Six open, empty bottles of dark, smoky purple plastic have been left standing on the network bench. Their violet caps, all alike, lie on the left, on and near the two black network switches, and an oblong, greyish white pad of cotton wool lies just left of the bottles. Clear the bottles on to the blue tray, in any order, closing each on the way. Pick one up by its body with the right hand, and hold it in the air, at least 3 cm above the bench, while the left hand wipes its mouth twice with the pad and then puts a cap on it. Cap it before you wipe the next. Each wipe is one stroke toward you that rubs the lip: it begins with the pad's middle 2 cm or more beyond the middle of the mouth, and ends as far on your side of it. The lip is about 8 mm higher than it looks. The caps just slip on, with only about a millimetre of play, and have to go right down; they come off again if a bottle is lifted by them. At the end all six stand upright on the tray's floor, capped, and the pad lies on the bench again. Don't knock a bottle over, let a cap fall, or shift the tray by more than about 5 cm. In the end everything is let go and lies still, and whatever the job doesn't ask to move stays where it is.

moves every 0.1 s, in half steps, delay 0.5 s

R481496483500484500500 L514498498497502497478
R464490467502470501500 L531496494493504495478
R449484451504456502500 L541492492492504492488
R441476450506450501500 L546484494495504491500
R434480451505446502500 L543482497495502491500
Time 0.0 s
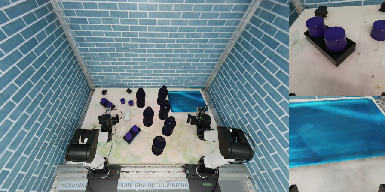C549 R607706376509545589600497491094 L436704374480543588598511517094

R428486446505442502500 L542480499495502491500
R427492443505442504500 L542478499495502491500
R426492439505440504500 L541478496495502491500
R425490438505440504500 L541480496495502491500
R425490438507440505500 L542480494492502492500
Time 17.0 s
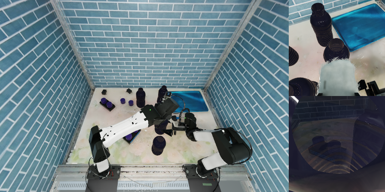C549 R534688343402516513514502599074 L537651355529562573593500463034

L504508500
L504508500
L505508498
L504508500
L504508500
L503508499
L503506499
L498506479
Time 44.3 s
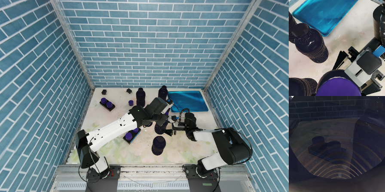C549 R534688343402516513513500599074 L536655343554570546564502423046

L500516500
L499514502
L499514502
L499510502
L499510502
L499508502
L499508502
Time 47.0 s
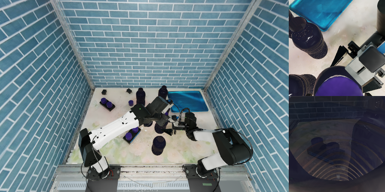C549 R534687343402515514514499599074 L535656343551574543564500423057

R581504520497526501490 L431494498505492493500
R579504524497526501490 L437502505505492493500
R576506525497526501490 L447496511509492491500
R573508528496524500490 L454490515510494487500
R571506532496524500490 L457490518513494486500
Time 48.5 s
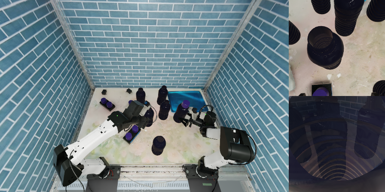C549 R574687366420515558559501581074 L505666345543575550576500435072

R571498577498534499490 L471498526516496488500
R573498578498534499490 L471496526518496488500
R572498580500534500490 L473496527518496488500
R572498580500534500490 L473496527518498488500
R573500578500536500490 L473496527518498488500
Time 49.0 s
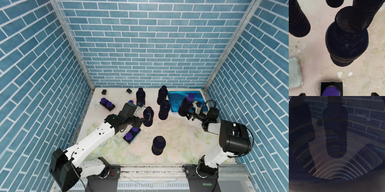C549 R585686380431515571572501570074 L496674349540574554581499441072

R574498579500536500490 L473496527520496489500
R575498577500536500490 L473496527520496489500
R577500578500536500490 L472494529520496489500
R575502577500538500490 L471494531521496492500
R576506575498538499490 L473494532521498492500
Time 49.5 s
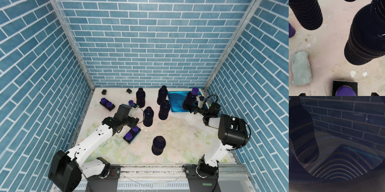C549 R597686395444516582583501556074 L487682353537573557585499447072

R576508575497538501490 L474498530521498492500
R576510575497536501490 L473502532518496493500
R576512575497536501490 L473508532518496493500
R577516573496536500490 L473508532518496495500
R574522570495536502490 L471506531518498495500
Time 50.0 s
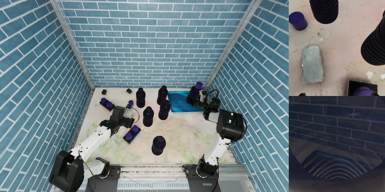C549 R608686410460515590591500541074 L479689357534571561588498453072

R568524563497534503490 L475500531518498495500
R554522546497530501490 L483490528518500495500
R541530531497524501490 L488490523518502495500
R532532521498518499490 L488488521518502495500
R527530518500514500490 L488490521517502497500
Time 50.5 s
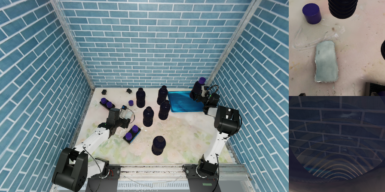C549 R620687425477515596597499524074 L471697361530570565592498460072

R521524516503512499490 L492490518516502498500
R518510514504510500490 L496484518516502498500
R516498514508508497490 L501478513514504498500
R515492511510508498490 L503476512514504498500
R511494509511506496490 L506476511512504497500
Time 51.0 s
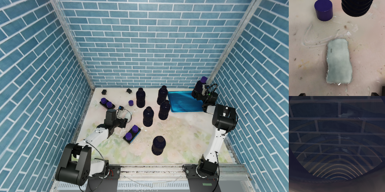C549 R628694433489518598599501511074 L465701364528568568593498464072

R509498509508506497490 L507476510512504499500
R510502507508506497490 L505478509512504499500
R510500507506506496490 L504480506510504498500
R510500507505506498490 L504484506507504499500
R509498504503506497490 L501486503507502499500
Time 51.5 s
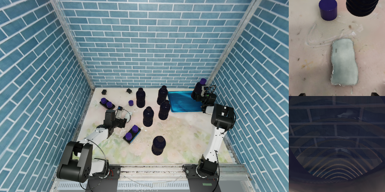C549 R629700434491520597600502509074 L464702365527567569594498465072

R511498505503506497490 L501488503
R509498504503506497490 L499492502
R509500504503506497490
R507498505503506499490
R507498503
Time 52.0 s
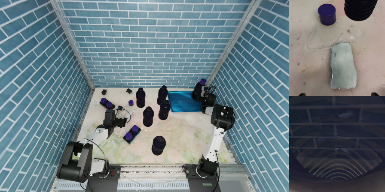C549 R629700434491518598600501509074 L464701366529564571593499463072

R505498502
hold
hold
hold
hold
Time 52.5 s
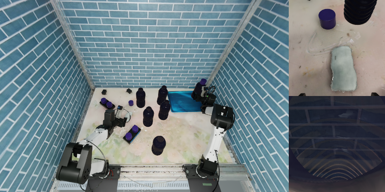C549 R630700434492517598600500508074 L464699366530562572593499463072

hold
R497498501500498500521
R498496499500498500521
R500490485500498500519
R502486466
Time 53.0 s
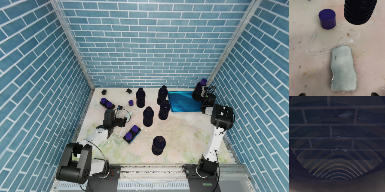C549 R631700434494517598600500506074 L464699366530562572593499463072

R500474445494498499500
R499454429492498499500
R505416419488498497500
R507400411485498495500
R498412405476494496500
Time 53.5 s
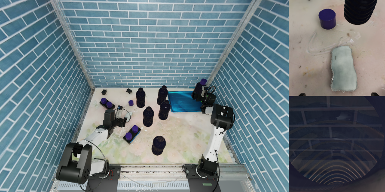C549 R631700434494517598600500506093 L464700366530562572593499463072

R487436400469492497500
R464480403468486499500
R444514405470480500500
R427538413475474502500
R417542420481470503500
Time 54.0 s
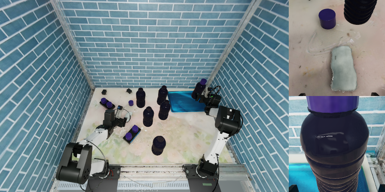C549 R632689422495522597600501505094 L464700366530562572593499463072

R411532425488466501500
R407520428496464500500
R404512431498462499500
R404512431501460498500
R407510434505460498500
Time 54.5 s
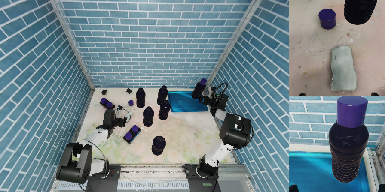C549 R626681408489532594599500511094 L464700366530562572593499463072

R407512434505458498500
R406514436506458501500
R404512436506458501500
R405512434508458501500
R406512432508460501500
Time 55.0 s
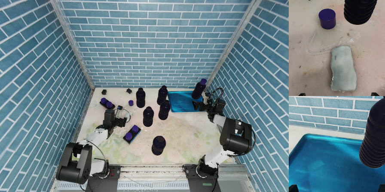C549 R612686397472535589596502529094 L464700366530562572593499463072

R408512431508460501500
R408512431508460501500
R411512430507458503500
R412514428505458502500
R417514430505462502500
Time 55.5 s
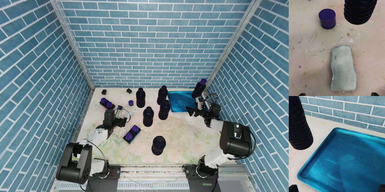C549 R596690387453533582587502549094 L464700366530562572593499463072

R426514434505464502500
R437512439504470502500
R458508453504478502500
R463508455501480503500
R467508457499482502500
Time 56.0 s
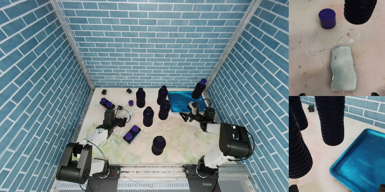C549 R581693378436530571575501566094 L464700366530562572593499463072

R467510457499482502500
R468512458497482501500
R472512459497484503500
R472512459497484503500
R472514459497484503500
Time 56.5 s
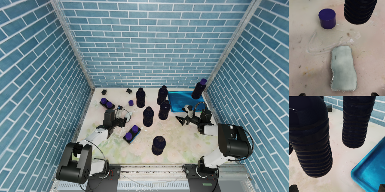C549 R572694372428527564566500575094 L464700366530562572593499463072

R472516459497486503500
R479514462495488502500
R484516467495490502500
R487514470495492502500
R489514471493492501500
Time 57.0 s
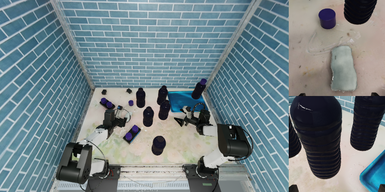C549 R569694370424526560562499579094 L464700366530562572593499463072

R490516469493492501500
R490516469493492501500
R490514474493492501500
R493508482496494500500
R496502489
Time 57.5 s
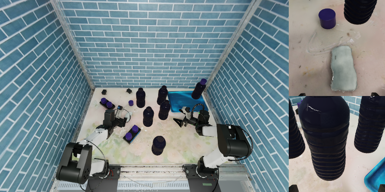C549 R567694369423525558560498580094 L464700366530562572593499463072

R498502495
hold
hold
hold
hold
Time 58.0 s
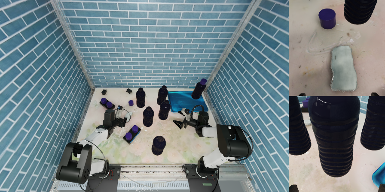C549 R566696366421526555557500582094 L464700366530562572593499463072

R489504515500494504500 L509512515
R477508527503488508500 L517526530498498499500
R463512543506482511500 L528534541500496500500
R457504553510480511500 L537524549507494499500
R447494555514478513500 L538506558514494498500
R447488551516480514500 L531494564519494497500
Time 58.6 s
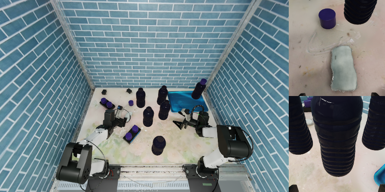C549 R565696365420526554556500583094 L464700366530563572593499463072

R461488539512486512500 L521480557519494496500
R467490531509490510500 L519478552519496496500
R470490528507492510500 L516478547517498497500
R470494528508492508500 L518484543514500498500
R473496525504494506500 L516484538512502497500
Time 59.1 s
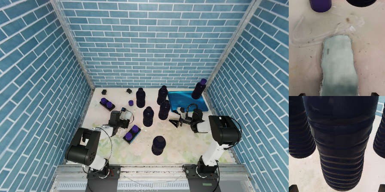C549 R557701371412522543545503589094 L468713369527569567594498465072

R481496524504498506500 L515484535512502497500
R483496523 L516484533512502497500
R487498520503500503500 L515482531512502497500
R487500520 L515482531512502497500
R488498523 L515482531512502497500
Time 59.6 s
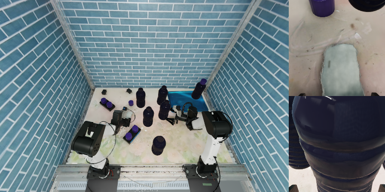C549 R549701375408515536537501593094 L469716373525567570594499467072

R488502521 L516484529510502498500
R493502521 L515480526510502498500
R497504521 L514480524510502498500
R500502520 L513480521508502497500
R500502520 L513480519508502497500
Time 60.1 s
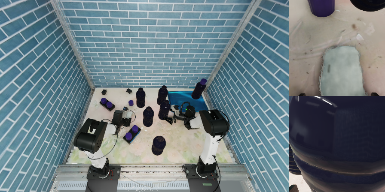C549 R546701376407513534534501594094 L470719375525566570594499467072

R501502518 L513480519508502497500
R501502518 L513480519508502497500
R502502516 L512482518507502499500
R503500512 L508488512
R501498507 L504494506
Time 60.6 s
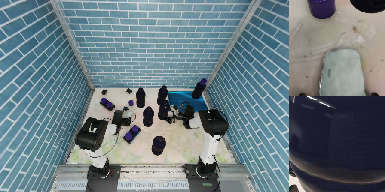C549 R544701377406513533533501594094 L470719376525566571594499467072

R501500503
hold
hold
hold
R500500500499498502460 L500500500500500500460
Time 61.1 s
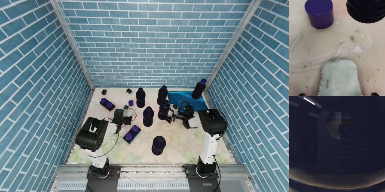C549 R544701379407513535535501594094 L472716378527563573594499466072

R500500500499498502460 L500500500500500500460
R500500500500498500460 L500500500500500500460
R501500498500498500460 L500500500500500500466
R501500498500498500460 L500500500500500500467
L500500500500500500467
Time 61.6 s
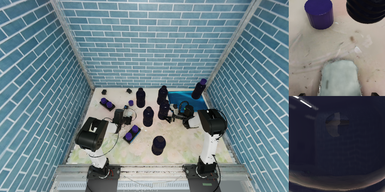C549 R544701379407513535536500593085 L472716379527563573594499466063

R502478496 L500480500500500500467
R501456494 L501460498
R497434477 L508418497
R494414460 L512382492
R493428447 L521378487
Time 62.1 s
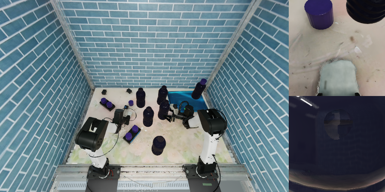C549 R544701379407512535536501593075 L472716379527563573594499466034

R489458436500496500490 L520400478
R489484436494498499490 L519434467488498503490
R494496454494500499490 L506472466483496503490
R495490456 L508464466488496503490
R495488456500500500490 L514448469490496502490
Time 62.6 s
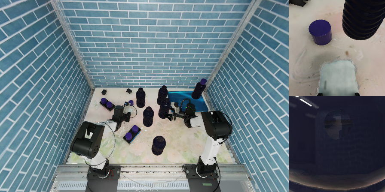C549 R544692377407512535535500594075 L474702381528559576594500465034

R494488445 L526424472495498502490
R493486457 L517432477
R493488462504500502490 L516436474497496503490
R492490464 L516446468492494503490
R493490457504500500490 L526434466492496503490
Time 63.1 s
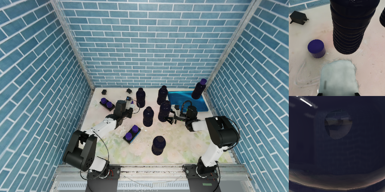C549 R543689367406513532533501595075 L480688378528561574594500465034

R495484467 L515442472495496502490
R494482473508500501490 L514442469497494503490
R492490473 L518444464494494504490
R489494465 L530436461494496504490
R492490473 L517446471
